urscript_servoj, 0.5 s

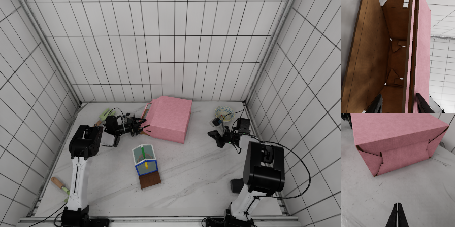R joints -13 101 55 -7 -52 -49, 410 -266 107, 54 68 -50, 79 -61 2, 0. L joints -6 145 78 62 65 -92, 516 99 66, 34 -94 -7, 13 -3 99, 45. Camera -130 -64 898, 66 1 -75, 0 -100 -1
servoj([-0.2346, 1.7641, 0.9585, -0.1281, -0.9003, -0.8505]) # right
rq_move(255) # right
servoj([-0.1059, 2.5268, 1.3648, 1.0804, 1.1293, -1.6014]) # left
rq_move(129) # left

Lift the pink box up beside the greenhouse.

servoj([-0.1046, 2.4474, 1.3691, 1.1406, 1.1382, -1.6276]) # left
rq_move(130) # left
